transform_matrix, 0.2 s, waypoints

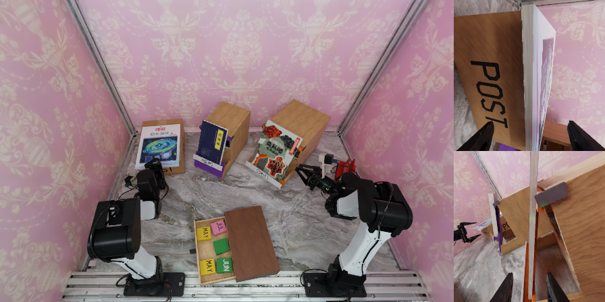R 396 -239 144, 66 75 -1, 68 -61 -41, 32. L 419 357 116, 95 12 -30, 30 3 95, 78. Camera -122 61 885, 63 0 -77, 0 -100 0
right matrix: 0.308 0.681 0.665 0.396 -0.264 -0.610 0.747 -0.239 0.914 -0.406 -0.008 0.144; gripper: 0.032
left matrix: -0.124 0.298 0.946 0.419 0.992 0.034 0.119 0.357 0.004 0.954 -0.300 0.116; gripper: 0.078

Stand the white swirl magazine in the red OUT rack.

right matrix: 0.310 0.680 0.665 0.396 -0.265 -0.609 0.747 -0.239 0.913 -0.408 -0.008 0.144; gripper: 0.033
left matrix: -0.117 0.266 0.957 0.421 0.993 0.032 0.112 0.357 0.000 0.964 -0.268 0.125; gripper: 0.077
